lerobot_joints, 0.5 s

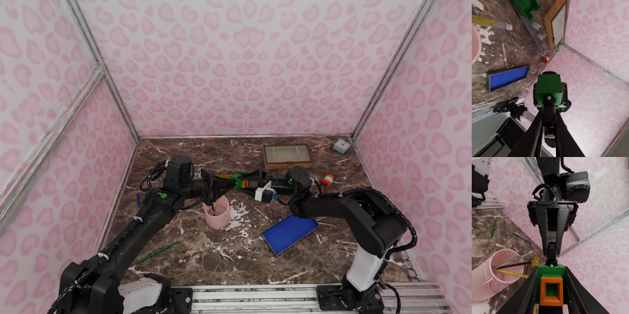R joints 32 104 47 65 -55 -46, 303 38 233, 6 99 9, 61 -11 78, 38. L joints -19 70 51 -13 42 -98, 290 80 249, 37 -84 -39, 60 -11 79, 17. Camera -117 58 883, 63 0 -77, -1 -100 -1
{"right_j1.pos": 31.7, "right_j2.pos": 104.3, "right_j3.pos": 47.5, "right_j4.pos": 64.6, "right_j5.pos": -55.3, "right_j6.pos": -46.1, "right_grip.pos": 40, "left_j1.pos": -19.4, "left_j2.pos": 70.3, "left_j3.pos": 51.5, "left_j4.pos": -13.2, "left_j5.pos": 41.8, "left_j6.pos": -98.4, "left_grip.pos": 19}

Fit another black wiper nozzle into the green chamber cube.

{"right_j1.pos": 32.9, "right_j2.pos": 104.0, "right_j3.pos": 47.9, "right_j4.pos": 65.8, "right_j5.pos": -56.2, "right_j6.pos": -46.1, "right_grip.pos": 25, "left_j1.pos": -20.3, "left_j2.pos": 70.9, "left_j3.pos": 51.3, "left_j4.pos": -13.3, "left_j5.pos": 44.7, "left_j6.pos": -98.1, "left_grip.pos": 3}
